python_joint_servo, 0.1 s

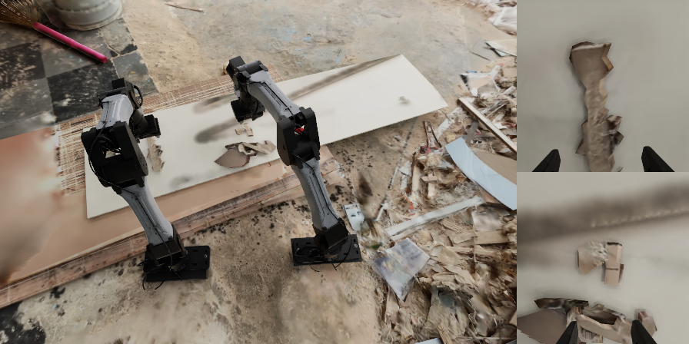R joints 26 139 134 -76 -1 10, 455 -7 98, 14 9 -99, 28 -96 -5, 44. L joints 16 117 94 -57 0 1, 418 349 75, 18 5 -98, 25 -97 -1, 67. Camera -180 -20 891, 47 -2 -88, -6 -100 -1
right.servo_j([0.449, 2.421, 2.337, -1.325, -0.016, 0.167])
right.gripper.move(0.044)
left.servo_j([0.277, 2.043, 1.649, -0.992, -0.002, 0.023])
left.gripper.move(0.067)

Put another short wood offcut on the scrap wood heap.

right.servo_j([0.443, 2.415, 2.326, -1.322, 0.012, 0.173])
left.servo_j([0.238, 2.068, 1.830, -1.239, 0.000, -0.018])
